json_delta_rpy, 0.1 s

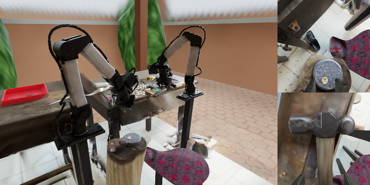R 177 -321 17, 8 -29 -95, -96 -27 0, 51. L 59 95 22, 27 -45 -85, -78 -62 8, 26. Camera -670 569 452, 75 -56 -36, -60 -80 0

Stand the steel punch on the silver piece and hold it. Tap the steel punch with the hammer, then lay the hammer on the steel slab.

{"left": {"position": {"x": 13.4, "y": -4.2, "z": 9.4}, "rotation": {"roll": -0.4, "pitch": -0.5, "yaw": 1.7}}}
